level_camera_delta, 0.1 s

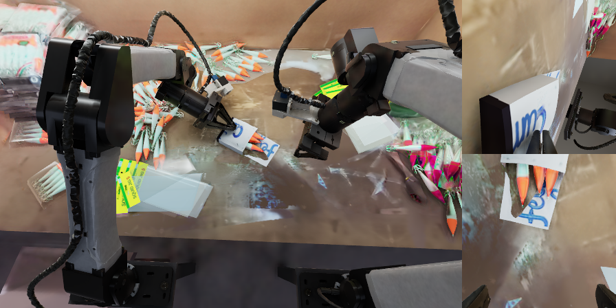R 154 455 249, -28 95 10, 35 0 94, 89. L -10 512 315, 83 47 -31, 44 -88 -16, 4. Camera 549, -2 91 42, 100 2 0

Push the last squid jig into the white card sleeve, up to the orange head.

R465514504501501503494 L500505494499502504501
